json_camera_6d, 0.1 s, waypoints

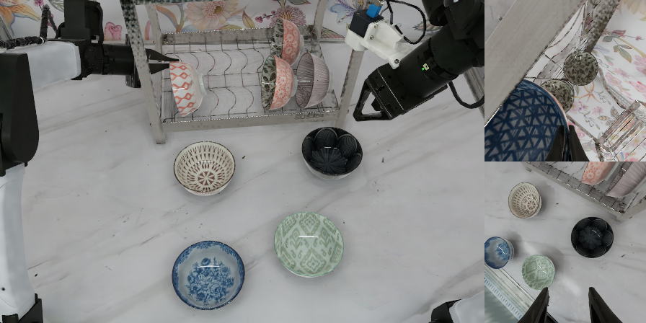R 185 -76 617, -38 34 86, 78 -38 50, 40. L -141 -201 863, 87 -7 49, 5 -97 -23, 6. Camera 708, 0 -58 -81
{"right": {"position": [0.185, -0.076, 0.617], "rotation": [-0.501, -0.857, 0.118, 0.775, -0.384, 0.501], "gripper": 0.040}, "left": {"position": [-0.141, -0.201, 0.863], "rotation": [-0.495, -0.230, 0.838, 0.055, -0.971, -0.234], "gripper": 0.006}}

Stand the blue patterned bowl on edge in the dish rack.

{"right": {"position": [0.186, -0.076, 0.617], "rotation": [-0.498, -0.859, 0.120, 0.779, -0.381, 0.499], "gripper": 0.040}, "left": {"position": [-0.137, -0.198, 0.854], "rotation": [-0.565, -0.253, 0.785, 0.149, -0.968, -0.204], "gripper": 0.000}}
